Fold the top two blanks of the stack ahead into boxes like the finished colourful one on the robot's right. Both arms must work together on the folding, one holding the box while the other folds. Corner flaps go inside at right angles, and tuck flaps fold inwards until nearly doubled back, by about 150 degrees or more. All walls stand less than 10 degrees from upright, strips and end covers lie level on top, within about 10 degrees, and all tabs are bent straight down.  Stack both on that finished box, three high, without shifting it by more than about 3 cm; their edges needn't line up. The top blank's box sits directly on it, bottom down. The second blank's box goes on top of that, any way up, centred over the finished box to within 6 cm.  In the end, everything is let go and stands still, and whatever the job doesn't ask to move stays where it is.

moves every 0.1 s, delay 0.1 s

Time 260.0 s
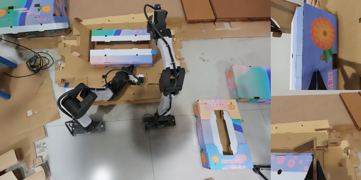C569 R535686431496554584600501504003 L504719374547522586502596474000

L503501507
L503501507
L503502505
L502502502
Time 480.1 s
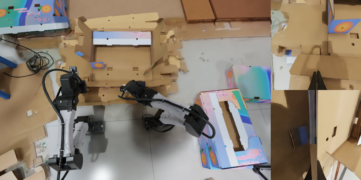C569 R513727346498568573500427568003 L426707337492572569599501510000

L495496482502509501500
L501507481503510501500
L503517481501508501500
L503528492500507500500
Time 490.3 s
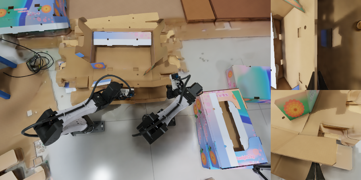C569 R557723341467565568593514533000 L487727344537562570500575434003

R490481528493506508500
R488469531496506504500
R478471527496507503500
R473474524496508503500
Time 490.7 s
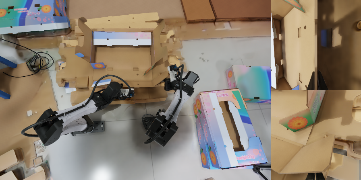C569 R551717351462566565592520534000 L487727344537562570500575434003

R466483516496509503500
R464486513497510502500
R462494505497510502500
R462500501497511501500
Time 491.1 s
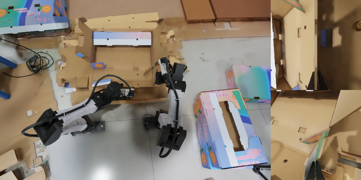C569 R536711356459567563591522536000 L487727344537562570500575434003

R465510494497512501500
R469522487497512501500
R478536480496513500500
R484540477496512499500
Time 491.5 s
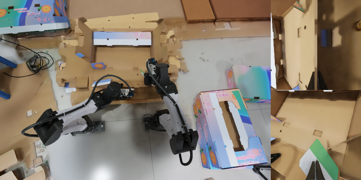C569 R520712353458566563590522537000 L487727344537562570500575434003

R497530486497512499500
R506518496498512499500
R514495512500510499500
R516480521500507499500
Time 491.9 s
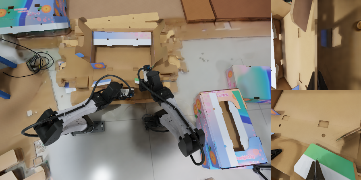C569 R516718348461568563592523531000 L487727344537562570500575434003

R528467521507512503514
R536463515514517506511
R542466508516521508519
R545465506517523510511
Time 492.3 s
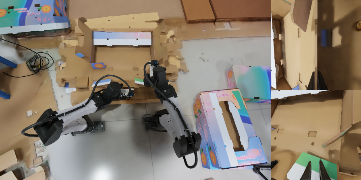C569 R525709354470561573595525519014 L487727344537562570500575434003

R546471506516524511518
R546476505515524511512
R545479504514524512517
R545480504513524512512
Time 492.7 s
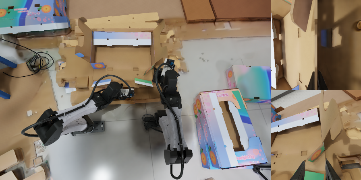C569 R541694357486540591595533500037 L487727344537562570500575434003

R530491503508516510506
R515502501502509507500
R505509500499504504500
R503509500499502502500
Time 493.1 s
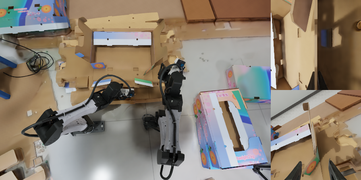C569 R549688358498530595591541489045 L487727344537562570500575434003

R503509500
R503509500
R502507499
R502503499
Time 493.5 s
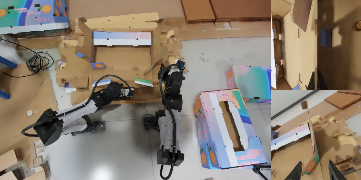C569 R550690358498531595590542488045 L487727344537562570500575434003

hold
hold
hold
hold
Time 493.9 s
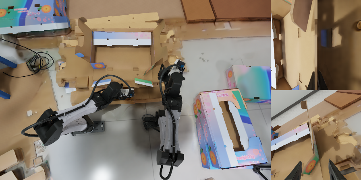C569 R550691358499531595590542488045 L487727344537562570500575434003

R501498514502496499492
R501497528505491498492
R498502536502488498489
R491510533498487498493
R489507526498488498500
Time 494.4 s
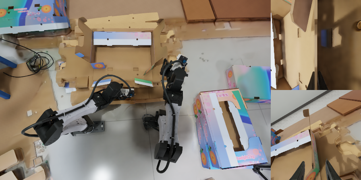C569 R552688366496524597590542494033 L487727344537562570500575434003

R491501514500492498500
R493496506501494499500
R495493502501496499469
R496493502501497498469
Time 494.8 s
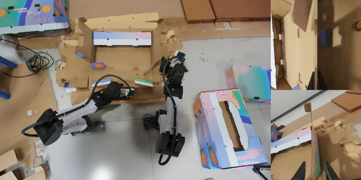C569 R551691371489526596591542498021 L487727344537562570500575434003

R497493502501498498490
R498493502
R498492501
R499493501
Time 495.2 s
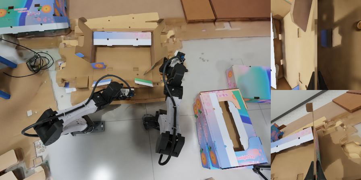C569 R550691371488526596591542500003 L487727344537562570500575434003

R498493501498506500498
R497495500495514502498
R499497500492520504498
R503500500491525506498
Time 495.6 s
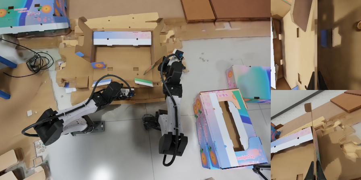C569 R548689372494530595592539494003 L487727344537562570500575434003

R506502500490527507498
R508502499491529507498
R509502498491529507498
R508503498491529507498
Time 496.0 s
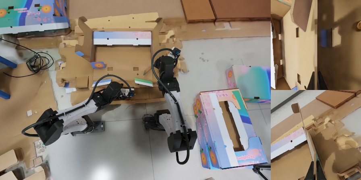C569 R547689372514541590586540469003 L487727344537562570500575434003

R507503498491529506498
R507503498491528505498
R506503498492528504498
R504502498493527503498
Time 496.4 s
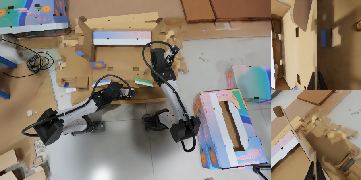C569 R547688373534553578573537443003 L487727344537562569500575433003

R503502498493527502498
R503502498493526502498
R503502498493526502498
R503502498493525501498
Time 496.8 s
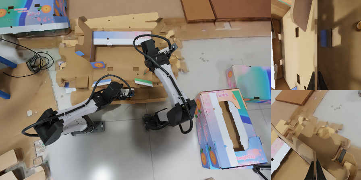C569 R547688373550563559554530421002 L487727344537562569500575433003

R502502499493525501498
R501502499493524500498
R501503499496517499498
R501503499500510499498
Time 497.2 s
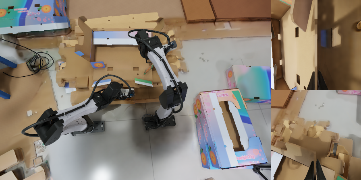C569 R548688373561570537532520408002 L487727344537562569500575433003

R502502498502505499519
R502501498502503498519
R501501498501503498512
R501501498501502498500
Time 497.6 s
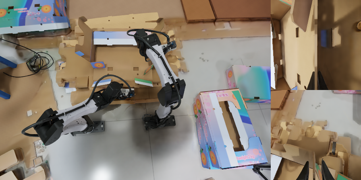C569 R548688373562570534528520406020 L487727344537562569500575433003

R501501500
R502501501
R499501499
R496500497
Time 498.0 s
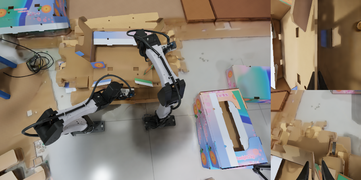C569 R548688373563570534526521406020 L487727344537562569500575433003

R493499497
R493499499
R496498501
R498498502
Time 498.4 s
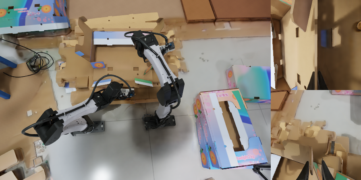C569 R546688372564569533527520406020 L487727344537562569500575433003

R499498501
R499498501
R499498501
R500498501
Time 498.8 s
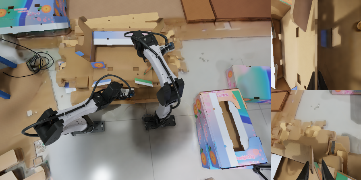C569 R546688372564569533527521406020 L487727344537562569500575433003

R500499501
hold
hold
hold
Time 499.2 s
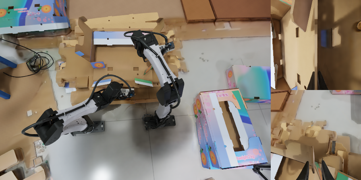C569 R545687372564569533527521406020 L487727344537562569500575433003

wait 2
R496497503502497500500
R493493506505494501500
R493493507504494501500
R496493506503496500500
R498493506502497500500
R497492508503498501500
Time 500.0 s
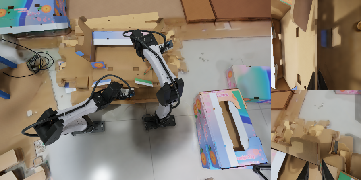C569 R544687374563568537530523407020 L487727344537562569500575433003

R497495508
R498498506
R499500504
R499499500
